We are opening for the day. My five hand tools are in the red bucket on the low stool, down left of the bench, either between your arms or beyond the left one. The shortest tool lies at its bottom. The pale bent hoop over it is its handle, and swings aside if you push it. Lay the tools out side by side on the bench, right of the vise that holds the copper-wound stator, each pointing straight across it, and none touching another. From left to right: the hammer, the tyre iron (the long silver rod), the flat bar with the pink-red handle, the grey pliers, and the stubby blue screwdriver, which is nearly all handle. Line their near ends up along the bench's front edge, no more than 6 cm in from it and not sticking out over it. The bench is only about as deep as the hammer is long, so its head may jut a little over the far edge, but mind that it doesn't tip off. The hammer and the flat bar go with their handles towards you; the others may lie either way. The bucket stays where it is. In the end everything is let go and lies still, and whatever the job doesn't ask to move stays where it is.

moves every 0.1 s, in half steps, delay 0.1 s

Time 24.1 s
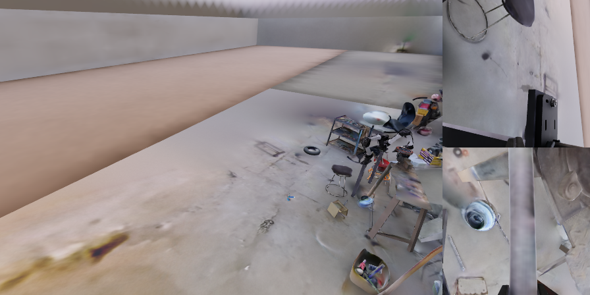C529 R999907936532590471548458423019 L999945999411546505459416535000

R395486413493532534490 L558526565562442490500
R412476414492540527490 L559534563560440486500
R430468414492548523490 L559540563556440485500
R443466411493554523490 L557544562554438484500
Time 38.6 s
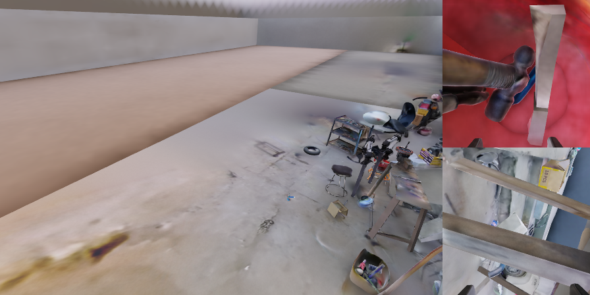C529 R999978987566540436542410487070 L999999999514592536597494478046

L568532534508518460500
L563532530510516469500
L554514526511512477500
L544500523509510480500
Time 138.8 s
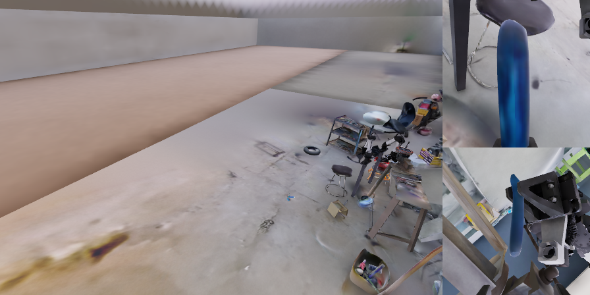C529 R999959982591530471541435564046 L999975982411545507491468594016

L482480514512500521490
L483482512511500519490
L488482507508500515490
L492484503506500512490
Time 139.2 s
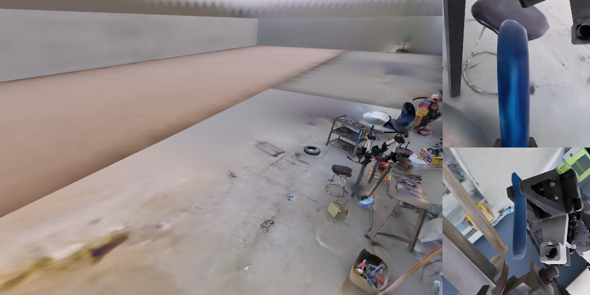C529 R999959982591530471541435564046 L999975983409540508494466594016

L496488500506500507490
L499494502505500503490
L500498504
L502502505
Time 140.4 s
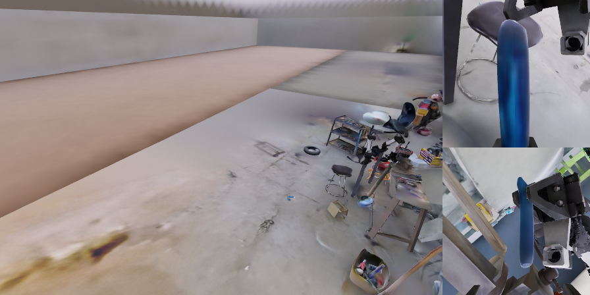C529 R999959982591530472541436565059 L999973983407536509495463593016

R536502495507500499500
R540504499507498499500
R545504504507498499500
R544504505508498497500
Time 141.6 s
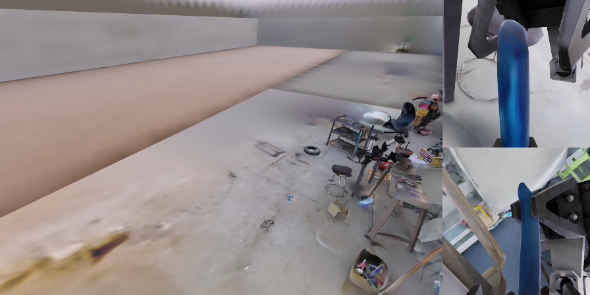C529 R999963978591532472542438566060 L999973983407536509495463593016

R525496508509500495500
R522496506509500495500
R518492509509500495500
R516490512509500495500
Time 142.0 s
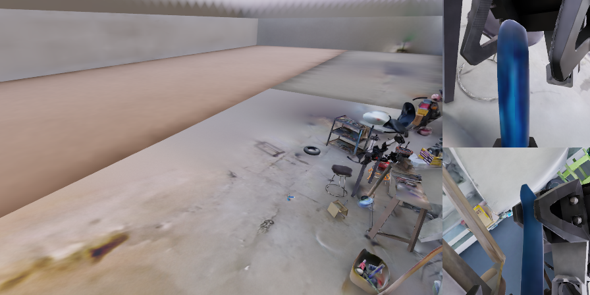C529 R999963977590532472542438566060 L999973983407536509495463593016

R515492511509500495500
R515492511509500495500
R515492511509500495500
R514492509509500495500
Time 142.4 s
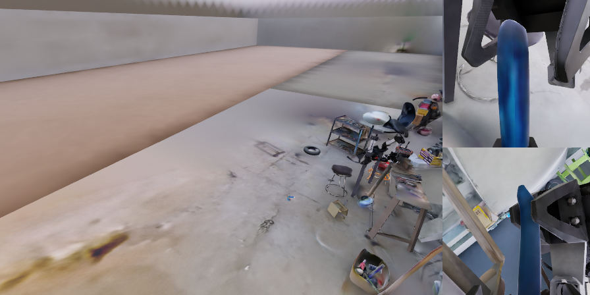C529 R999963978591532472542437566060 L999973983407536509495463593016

R508494506506500496500
R503498504
hold
hold
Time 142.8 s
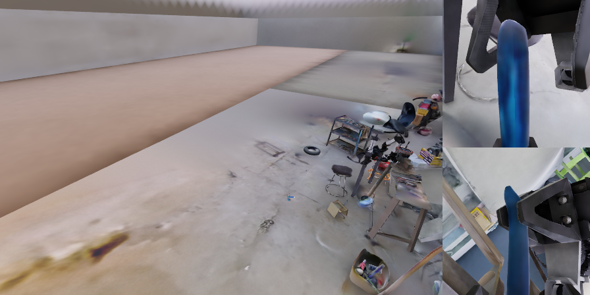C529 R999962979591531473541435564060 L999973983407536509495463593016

hold
hold
R500500500500500500460
R500500500500500500460
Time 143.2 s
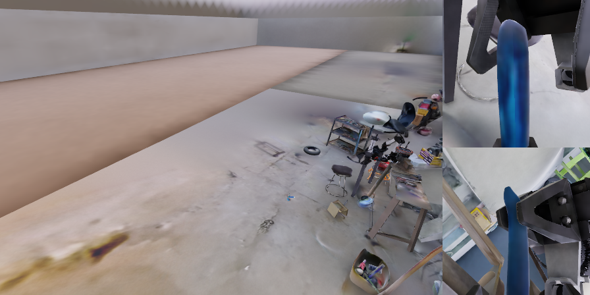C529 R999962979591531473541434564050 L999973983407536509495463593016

R500500500500500500460
R502494505504500497479
R502494505504500497481
R503494504504500497481
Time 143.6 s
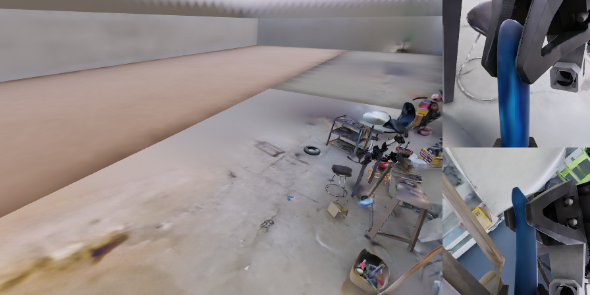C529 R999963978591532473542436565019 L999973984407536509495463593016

R504494502504500497481
R503494504
R503494504
R503494504
R503494504
R503494504
R503494504
R503494504
R502494505
R503494504
R503494504
R503494504
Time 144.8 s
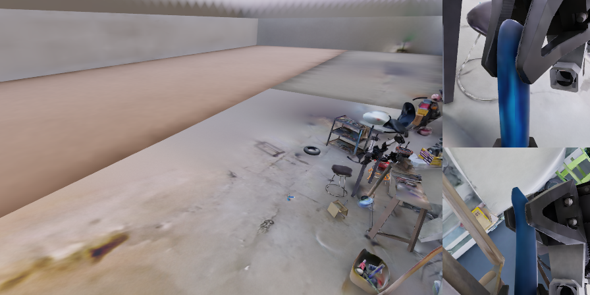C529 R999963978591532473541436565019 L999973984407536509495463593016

R503496504
R503496504
R503496504 L501500498498500499540
R503496504 L501500498498500499540
L500500500500500500529
R494508490492502507490
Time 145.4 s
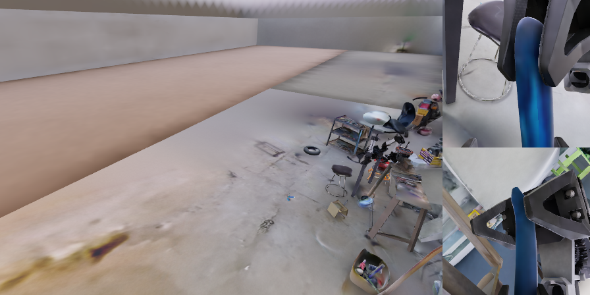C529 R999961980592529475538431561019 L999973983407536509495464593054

R491514487489502510490 L500500504
R491514487487502509490 L500500504
R491514487489502508490 L500500504
R493512488490502506490 L517498506506490501500
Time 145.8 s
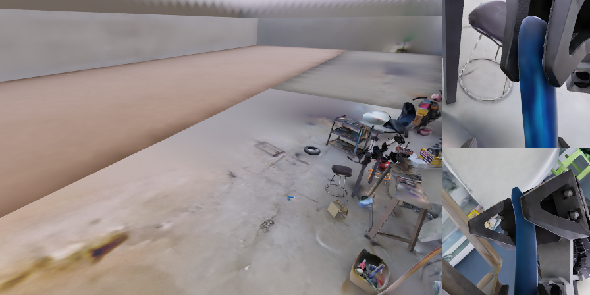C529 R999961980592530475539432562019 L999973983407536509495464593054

R494508490493502506490 L533496509511482501500
R496504494 L558492514517466501500
R498502495 L576490516519454502500
R499496493502502501490 L578486517521450503500
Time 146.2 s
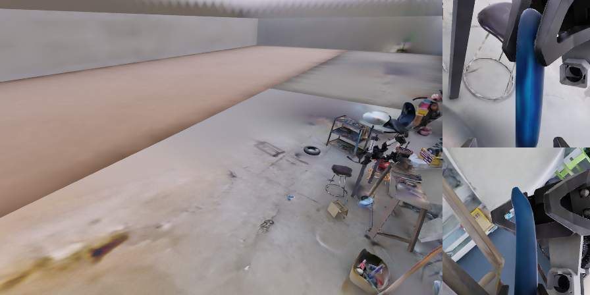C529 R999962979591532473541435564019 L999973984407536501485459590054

R496494489504504502490 L574484511515450505500
R492488483506506505490 L560484504510458502500
R488488474507508508490 L548486507507466503500
R482488463508512515490 L525488508504480502500
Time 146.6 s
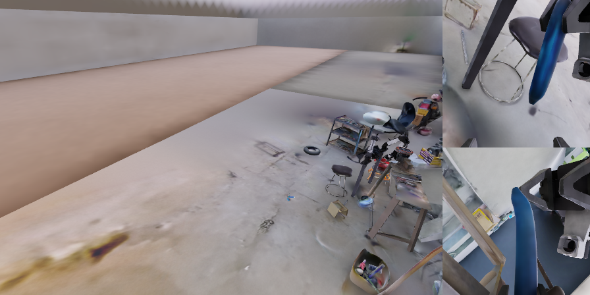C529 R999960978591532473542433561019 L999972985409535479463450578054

R478494454508514520490 L511490505500490500500
R473496445509518524490 L502492505
R467498438510520527490 L501492503
R462498431510522531490 L502492501
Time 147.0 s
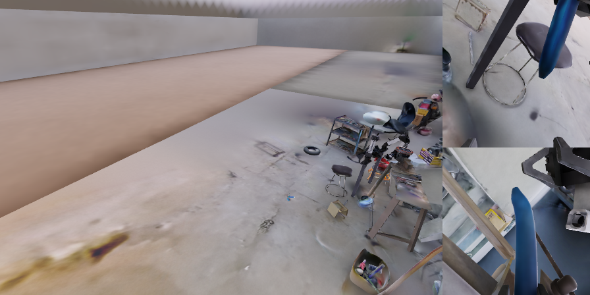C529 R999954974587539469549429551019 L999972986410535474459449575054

R458496429510524531490 L501492503
R454492429511526532490 L501494503
R452488433513528533490
R450478432517530535490
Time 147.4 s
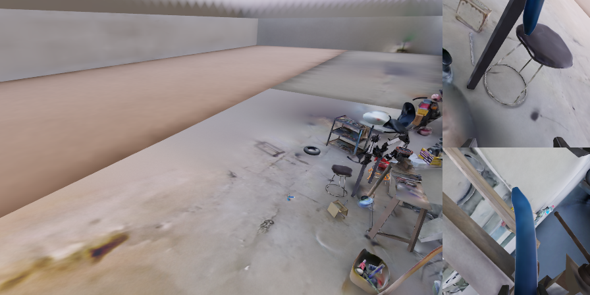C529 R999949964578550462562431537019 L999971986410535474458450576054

R448472431519534535490
R438466424520536538490
R429464422521538541490
R416454411526544543490
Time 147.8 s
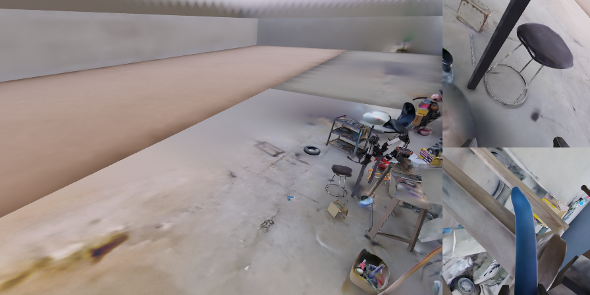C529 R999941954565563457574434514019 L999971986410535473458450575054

R408446405528550544490
R402436394531558541490
R398432388532562540490
R400438388532560535490
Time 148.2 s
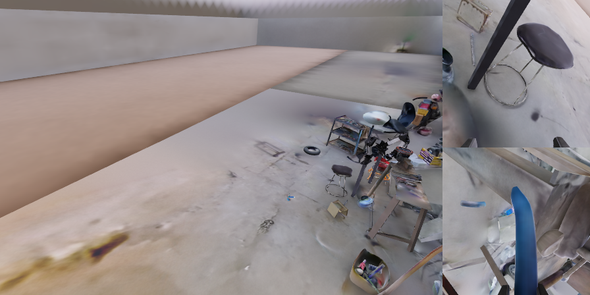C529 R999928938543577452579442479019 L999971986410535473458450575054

R408444399530556530490
R420454411531548524490
R436456416529542518490
R450460414529540509490
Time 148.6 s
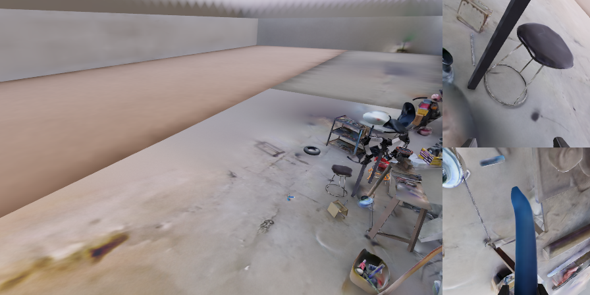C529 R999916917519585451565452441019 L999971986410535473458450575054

R465466410529536505490
R477474394530536497490
R489476379531536490490
R496482363530534479490
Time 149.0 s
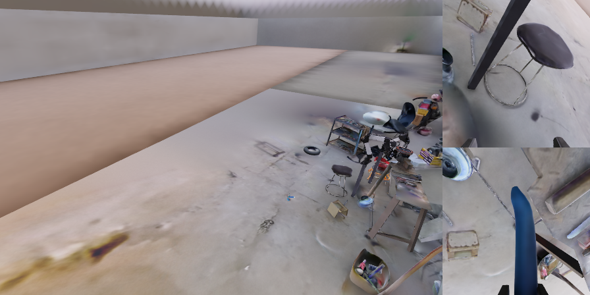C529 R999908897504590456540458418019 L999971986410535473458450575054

R505486354527532471490
R507498346525528461490
R511504337521526455490
R511516332517522450490
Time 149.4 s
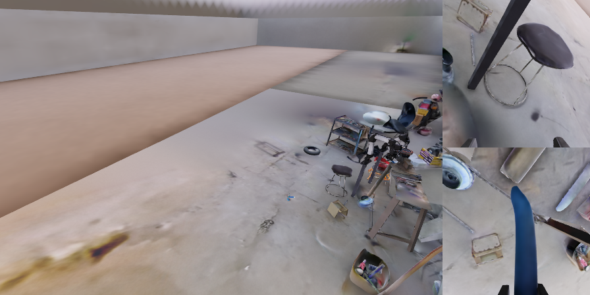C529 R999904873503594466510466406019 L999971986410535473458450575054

R511524328514520447490
R509532327511518443490
R506538324508518442490
R504546329505518438490
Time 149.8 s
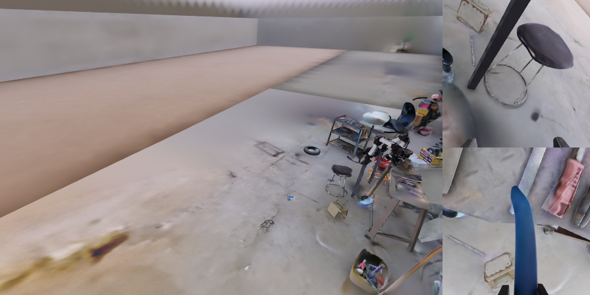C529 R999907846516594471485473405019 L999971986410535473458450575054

R501550334503520437490
R501552348500518438490
R503552358497516441490
R506554375495512445490
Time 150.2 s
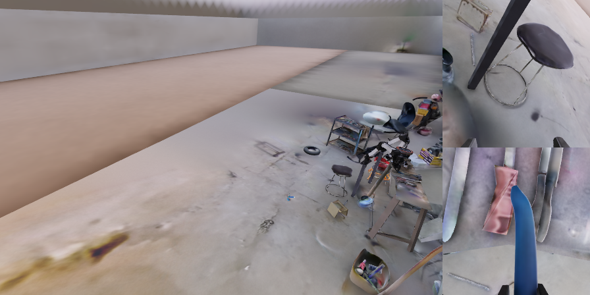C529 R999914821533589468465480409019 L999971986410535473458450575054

R508554384494510446490
R508560395494508451490
R505564401494506453490
R506576417493502459490
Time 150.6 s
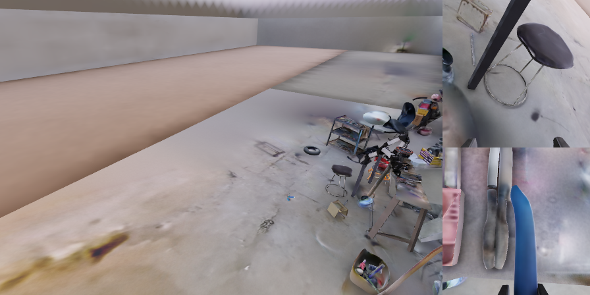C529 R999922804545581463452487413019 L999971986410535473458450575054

R508584431493500463490
R514578456493496472490
R521570470493494477490
R524566483495492482490
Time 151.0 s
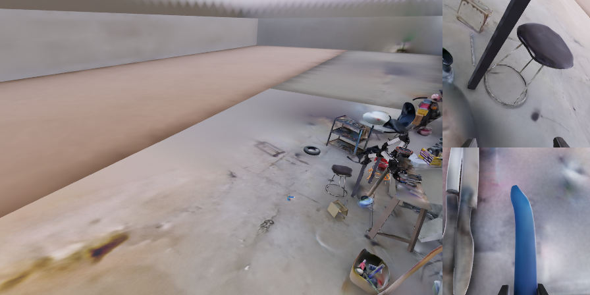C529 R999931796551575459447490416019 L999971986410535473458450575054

R522560486494492484490
R519548487493492486490
R519542487495492487490
R519528487493492486490
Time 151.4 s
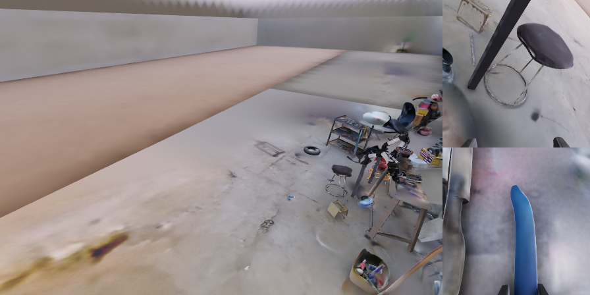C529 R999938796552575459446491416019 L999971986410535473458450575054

R519524489495492487490
R519526493497490488490
R520526496498490486490
R520526496498490486490
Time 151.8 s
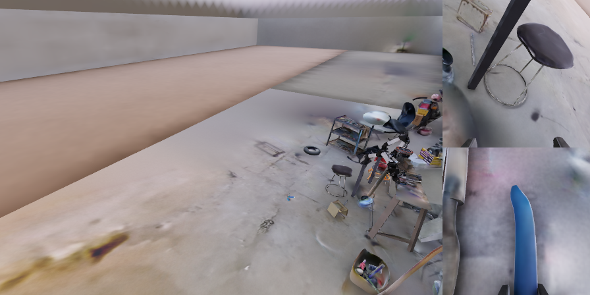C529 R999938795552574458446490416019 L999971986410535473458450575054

R520526496498490486490
R517530497499492488490
R513530502502494492490
R508520502503496495490
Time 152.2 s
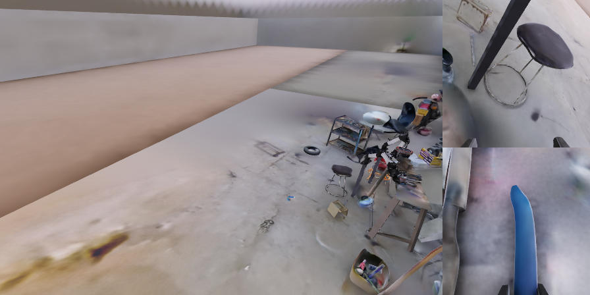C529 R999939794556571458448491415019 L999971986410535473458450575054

R504508502
R501508503
R496508503
R496508503
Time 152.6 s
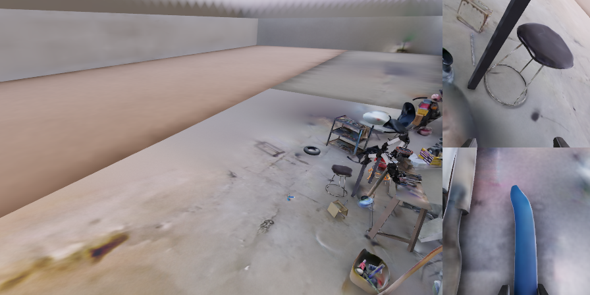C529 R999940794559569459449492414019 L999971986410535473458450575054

R496508503
R496508503
R496508503
R496508503
R496508503
R496508503
R496502503
R496496503
R496496503502500501528
R496496503502500501528
R496498503502502501523
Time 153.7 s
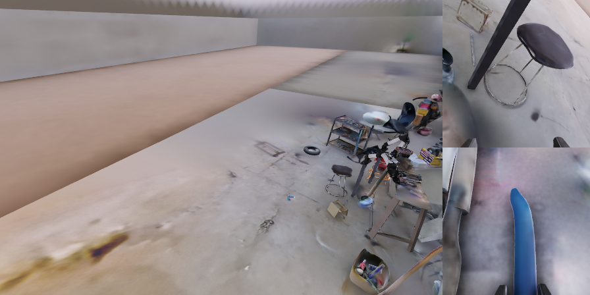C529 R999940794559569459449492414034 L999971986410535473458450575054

R498498504
R498498504
R498498504
R496470503496502503500
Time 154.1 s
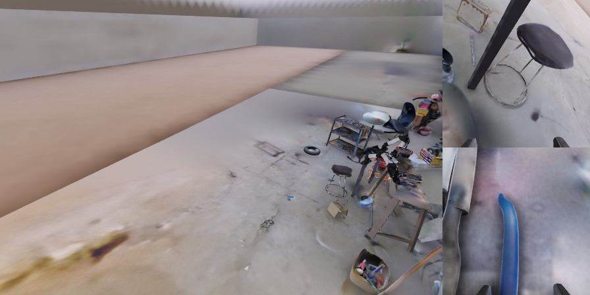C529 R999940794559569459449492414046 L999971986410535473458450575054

R497442501492502503500
R497418501488502503500
R498392499483502503500
R498366499476502504500
R499342497470502503500
R500314509466500502500
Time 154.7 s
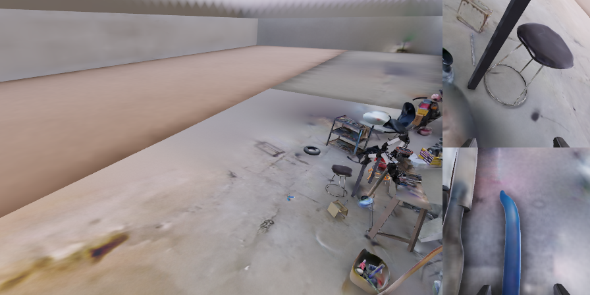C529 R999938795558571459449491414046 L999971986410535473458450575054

R500302524467500500500
R498316546474498499500
R497340563483498499500
R497372567489498499500
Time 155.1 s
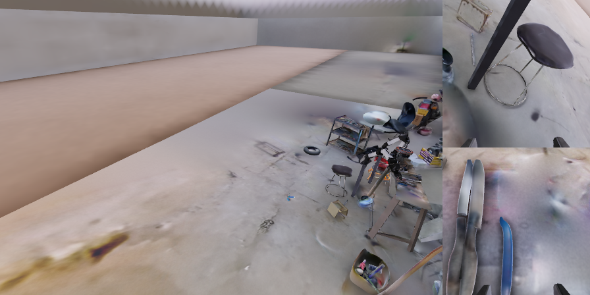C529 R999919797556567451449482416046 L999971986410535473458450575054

R501394567492498498500
R506414549492498498500
R507426532490496498500
R505432518487496498500
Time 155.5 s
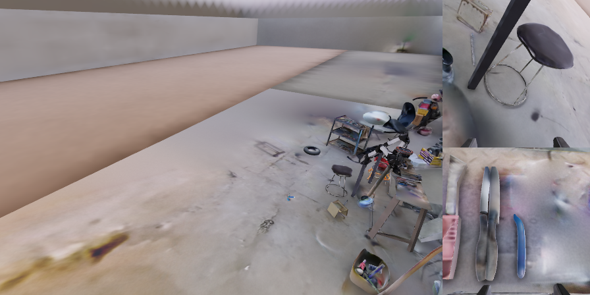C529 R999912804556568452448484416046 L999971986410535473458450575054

R506434516486498498500
R505432513486498498500
R506432512484498497500
R505430509484498497500
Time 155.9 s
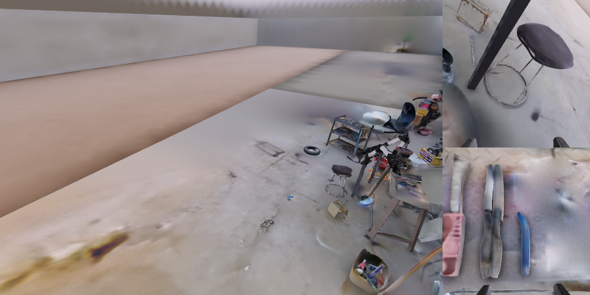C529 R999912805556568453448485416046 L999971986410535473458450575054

R506440507486498498500
R505464503490498498500
R505490498
R503506495
